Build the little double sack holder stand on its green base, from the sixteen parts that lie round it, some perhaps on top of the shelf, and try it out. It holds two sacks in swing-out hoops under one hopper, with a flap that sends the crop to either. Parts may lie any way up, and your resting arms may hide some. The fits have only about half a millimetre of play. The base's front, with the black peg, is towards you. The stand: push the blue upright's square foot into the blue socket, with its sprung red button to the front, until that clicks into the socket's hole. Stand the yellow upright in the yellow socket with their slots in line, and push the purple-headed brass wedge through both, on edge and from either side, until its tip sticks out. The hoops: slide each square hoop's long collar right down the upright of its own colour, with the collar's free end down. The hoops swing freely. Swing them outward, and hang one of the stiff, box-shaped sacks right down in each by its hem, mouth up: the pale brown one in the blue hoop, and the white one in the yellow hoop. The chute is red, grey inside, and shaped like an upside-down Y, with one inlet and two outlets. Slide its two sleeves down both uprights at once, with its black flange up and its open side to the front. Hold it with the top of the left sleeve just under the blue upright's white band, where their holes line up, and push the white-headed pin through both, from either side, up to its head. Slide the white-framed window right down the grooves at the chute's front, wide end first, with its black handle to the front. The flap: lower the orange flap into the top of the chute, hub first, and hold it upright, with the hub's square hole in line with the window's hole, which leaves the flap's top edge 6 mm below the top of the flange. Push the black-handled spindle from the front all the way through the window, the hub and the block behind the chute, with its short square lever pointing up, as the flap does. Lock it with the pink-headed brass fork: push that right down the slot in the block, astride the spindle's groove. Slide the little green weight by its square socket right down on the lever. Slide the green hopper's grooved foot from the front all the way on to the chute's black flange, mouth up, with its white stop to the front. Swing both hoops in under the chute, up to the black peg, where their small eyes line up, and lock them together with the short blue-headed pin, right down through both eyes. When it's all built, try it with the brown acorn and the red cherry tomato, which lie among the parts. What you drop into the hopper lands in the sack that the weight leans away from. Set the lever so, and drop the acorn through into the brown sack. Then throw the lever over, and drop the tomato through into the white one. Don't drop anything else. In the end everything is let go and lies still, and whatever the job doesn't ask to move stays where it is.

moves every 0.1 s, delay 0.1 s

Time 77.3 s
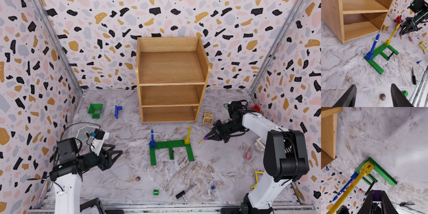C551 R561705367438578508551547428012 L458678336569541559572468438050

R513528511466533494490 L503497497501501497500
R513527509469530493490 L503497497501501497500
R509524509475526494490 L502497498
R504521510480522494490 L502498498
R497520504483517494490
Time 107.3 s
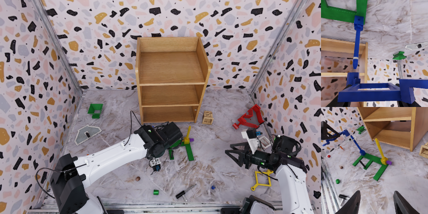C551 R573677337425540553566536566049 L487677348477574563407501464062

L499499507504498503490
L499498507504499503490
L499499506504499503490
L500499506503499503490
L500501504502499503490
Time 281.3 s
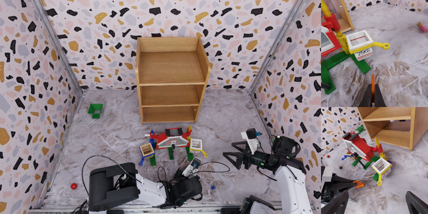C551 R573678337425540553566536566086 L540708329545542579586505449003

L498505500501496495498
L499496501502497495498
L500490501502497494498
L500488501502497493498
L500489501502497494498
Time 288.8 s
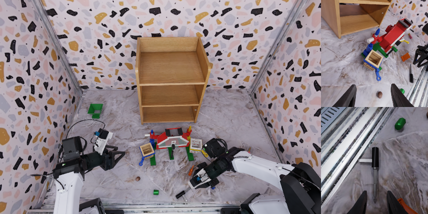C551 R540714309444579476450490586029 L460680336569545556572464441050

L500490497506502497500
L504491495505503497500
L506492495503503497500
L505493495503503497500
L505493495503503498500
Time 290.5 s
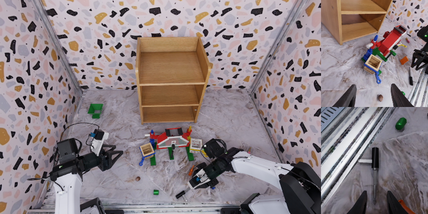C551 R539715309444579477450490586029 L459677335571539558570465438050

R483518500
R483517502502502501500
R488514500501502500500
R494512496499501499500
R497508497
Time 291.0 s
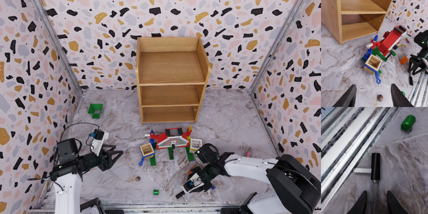C551 R534722307445580475448491585029 L459677335571539558570465438050

R499504499
R499502501
R499502501
hold
hold
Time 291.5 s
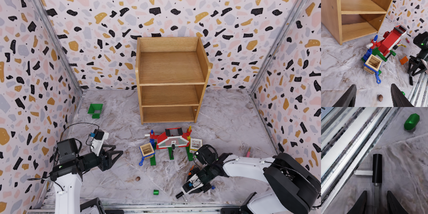C551 R534723306445580474448492585029 L459677335571539558570465438050

hold
hold
R500500500500501500471
R500500500500500500471
R501500500500500500488
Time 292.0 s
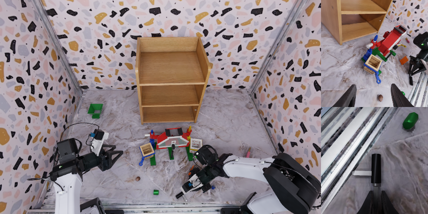C551 R533723306445580475449492586009 L459677335571539558570465438050

R500500500500500500494
R500500500500500500494
R500500500500500500494
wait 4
R500492501 L500503506497499505487
R499483502499499502494 L500507511494497510487
R500476500 L509516512492499519493
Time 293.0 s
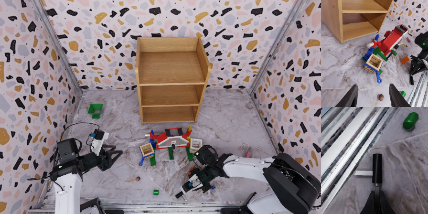C551 R534723306445580474450493586006 L459678336570541558571466439042

R499470500 L517524512490501524500
R500471499498498502494 L526527511492502529500
R502474497496497500494 L529525512496500533500
R505474497491494499494 L534515511504498533500
R507472496487491498494 L536506511511496531500
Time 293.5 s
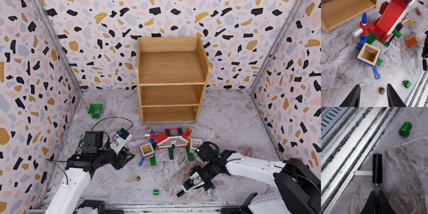C551 R534716306447580473449495586006 L473687335560567543569482430038

R510468499482489497494 L540494507518493526500
R513466499478489496494 L544483503524492521500
R512470504476491496494 L547478493528492513500
R510474507476494496494 L549477486530492507500
R505487506480497497494 L550482478531492498500
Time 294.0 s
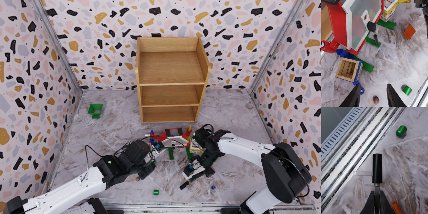C551 R537708313456578455443514581006 L497687327544575550558519421038

R502497505485499499494 L553484473531492491500
R501497498490499500494 L549496467528493486500
R500494497493500502494 L542510461525495486500
R498490497495500503494 L532523468518499490500
R498489497496500503494 L526527476513503494500
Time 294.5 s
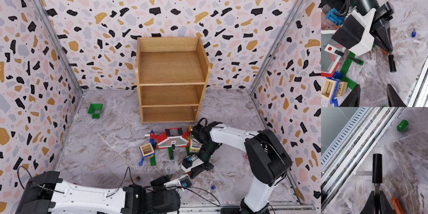C551 R538709316460574445442526577006 L518691307551556566550543425038

R498489498496500503494 L514521493508500497500
R498490497496500503494 L506517501505499500500
R499492498496501503494 L501507504503498500500
R500495497497501501494 L499503503503498500500
R500497498 L498501502503498499500
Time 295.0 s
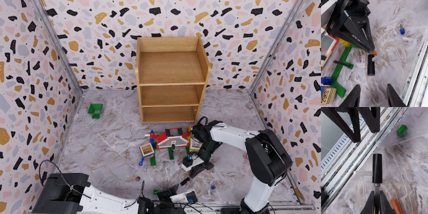C551 R537707315458571444442527577006 L523700303552552567547549426038

L498502502503498499500
L497502502503498500500
L497502503503498500500
L496502503
L498501502
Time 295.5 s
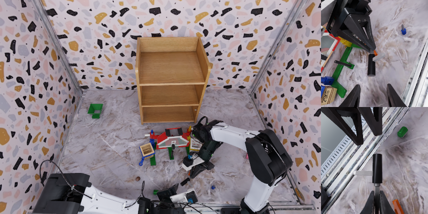C551 R537706315458570443442528577006 L523700303552551569548549427038

hold
hold
hold
hold
L508497500497502498500
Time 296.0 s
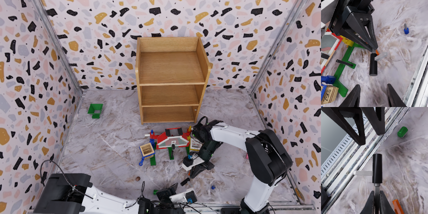C551 R537706315458570443442528577006 L522700304551550570548550429038

L515494500495504495500
L519498506495504495500
L521503512494503495500
L520507514495503496500
L520507512496503497500
L514508509497503499500
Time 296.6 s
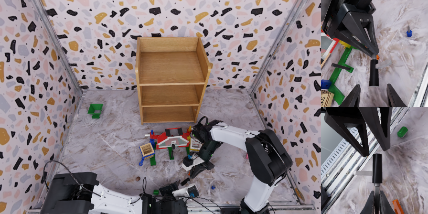C551 R537706315458570443442528577006 L526703308552551568549547427038

L508510508497502501500
L507505505497501500500
L506501502497501499500
L507499499497502498500
L507497499498502498500
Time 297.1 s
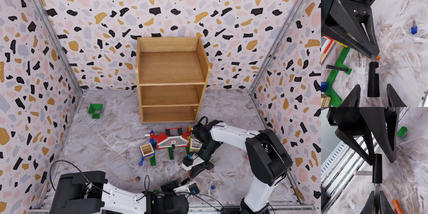C551 R537706315458570443442528577006 L526706311550553568548548427038

L507497499498502498500
L506497499498502498500
L506497500498501498500
L505497500
L504497500
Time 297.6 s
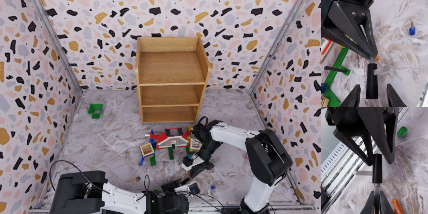C551 R537706315458570443442528577006 L527706311552553567548547426038

hold
L500500500500500500469
L500500500500500500469
L500500500500500500485
L500501499499501500493
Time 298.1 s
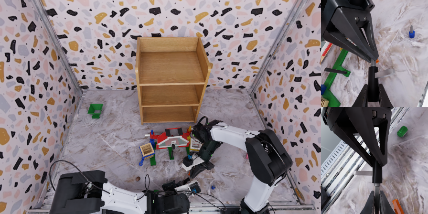C551 R537706315458571443442528577006 L528705311552553567549546426015

L500501499499501500493
L500501499499501500493
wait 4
R500500500500500501523
R500500500500500501523
R500500500500499501518
L498499501
L498499502
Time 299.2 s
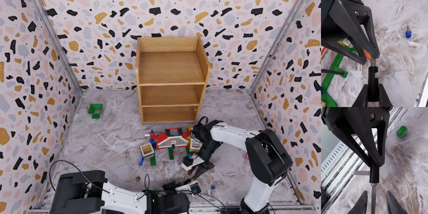C551 R537706315458571443442527577028 L529706310554554565547544424015

L498499502
R505497499498497499500 L498499502
R511494500498495498500 L498498502502498500490
R516485503497498494500 L499497502503498499490
R522478506496503490500 L499497503503498498490
R524481499493509481500 L494502498499501504490
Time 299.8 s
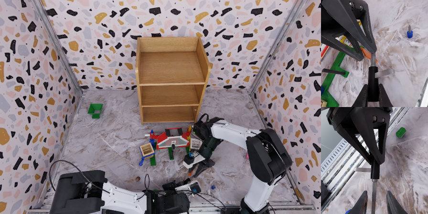C551 R539703318459571443441527576028 L528706311553553566548545425015

R524485490491513473500 L489507494495504511490
R523490481490518465500 L484509487490508517490
R521490480491522461500 L482508482485510521490
R520491480494525458500 L476504477481512524490
R521493480496528456500 L468503472477513527490
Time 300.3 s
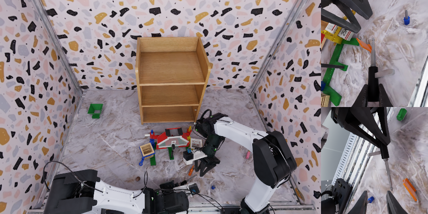C551 R544699316471577444466547581028 L524707309548565559538545419015

R522493481499531456500 L454499465473513530490
R523493482502533456500 L443495460470512532490
R525493483504535457500 L439485462470509528490
R526494483506536458500 L437478466471506524490
R527496485509537460500 L445471486477498514490
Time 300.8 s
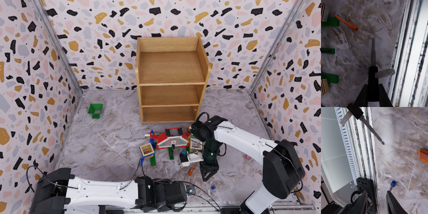C551 R548696310492587451518549585028 L512701300533589533519528406015

R526496488513537462500 L454466503482492505490
R518497499518539468500 L460463525489484497490
R509498509523540473500 L464461538494479492490
R503504517526541476500 L462461543498475489490
R498508522528541478500 L459461544501474488490
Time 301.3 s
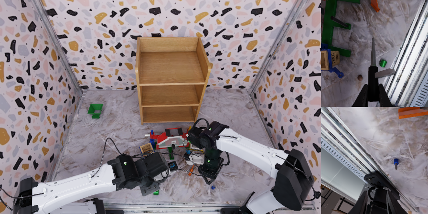C551 R552695308509594466566520573028 L495687311529592528541515410015

R493509525530542482500 L453461538503473488490
R491508527531543486500 L449461535504473489490
R488506529533544490500 L444461526506473490490
R486504530534544493500 L440461521507472491490
R483502529534544496500 L446468512507476489490
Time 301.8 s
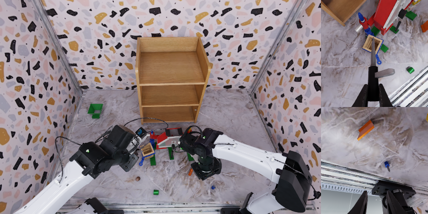C551 R549697313518598490592487536028 L472671330524583549578513439015

R481501529535544499500 L453474508507480488490
R479498529536544504500 L476487505505493483490
R478496528537545507500 L496497504504505479490
R479498525535542510500 L518512506503519473490
R481500523532540512500 L532521509504528468490
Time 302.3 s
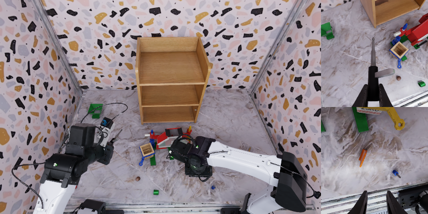C551 R542697319519597515597483485028 L453665333521574563594503465015

R485506522525531511500 L537517508510531464490
R490513521519523509500 L536509506516532462490
R497515517513515504500 L529498502521527464490
R500513514509509501500 L522491499523522467490
R501507512508506499500 L513490498518514476490
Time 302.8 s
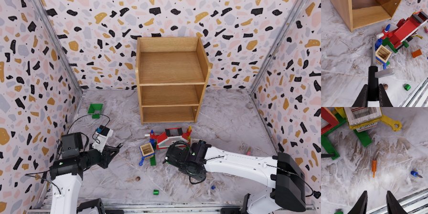C551 R538700323516595528589499455028 L457679336558557558580471447015

R502504511507504499500 L506492498512507484490
R503503510507503498500 L505490499508506490490
R503502509506502498500 L507491498506505493490
R503502509506502498500 L508490498505506494490
R504502509506502498500 L508491497504505494490
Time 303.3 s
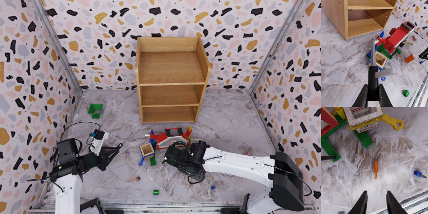C551 R537701324515594529588500453028 L457679336566544561575468442015

R503502508505502498500 L508492497503505494490
R502501505504501499500 L508492497503505494490
R501500503 L507493497502504495490
L505495498502503496490
L503497499501502497490
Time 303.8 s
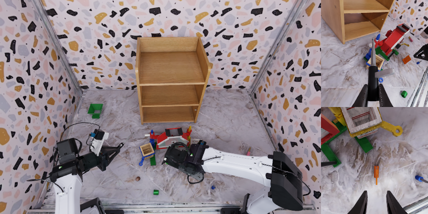C551 R538702326518593534587501452028 L459678336569541560572467439015

L502499499
hold
hold
hold
hold
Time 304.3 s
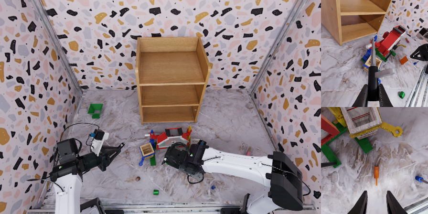C551 R538702326518592534587501451028 L459677335571538559570466437015

R498503502500498501500
R496506505501496502500
R497513508501496502500
R498517510501497502500
R499519512502499502500
R497519512502500503500
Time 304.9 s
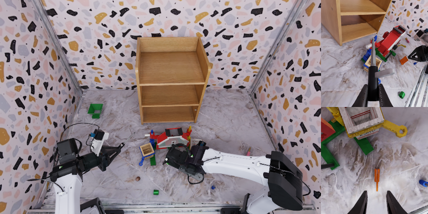C551 R539706327516592535588502452028 L459677335571538559570466437015

R500518509501500500500
R504516505499501498500
R504512503499500497500
R503507502
R501504502
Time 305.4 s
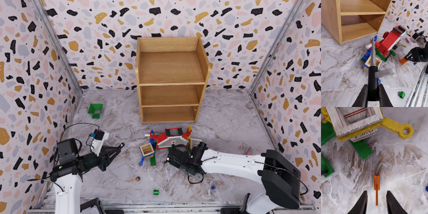C551 R540711329517592535587503450028 L459677335571538559570466437015

R500504502
R501504502
R501504502
R501503501
hold
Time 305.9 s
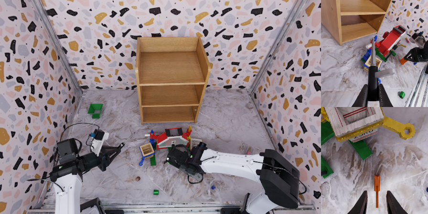C551 R540711329517592535587502450028 L459677335571538559570466437015

R500501500499499499472
R500500500500499500472
R500500500500500500489
hold
hold
